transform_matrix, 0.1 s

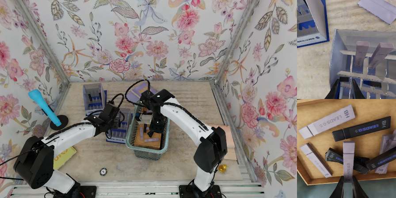R 248 -105 179, 0 -1 -100, 95 -31 0, 12. L 353 159 106, 62 7 -78, -4 -99 -12, 19. Camera -123 -61 884, 63 0 -78, 0 -100 -1
right matrix: 0.307 0.952 -0.001 0.248 0.952 -0.307 -0.012 -0.105 -0.012 0.003 -1.000 0.179; gripper: 0.012
left matrix: 0.784 -0.037 0.620 0.353 -0.104 -0.992 0.073 0.159 0.612 -0.122 -0.782 0.106; gripper: 0.019

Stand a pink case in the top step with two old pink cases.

right matrix: 0.308 0.951 0.003 0.248 0.951 -0.308 -0.008 -0.105 -0.007 0.006 -1.000 0.187; gripper: 0.008
left matrix: 0.783 -0.037 0.621 0.351 -0.103 -0.992 0.072 0.159 0.614 -0.120 -0.780 0.111
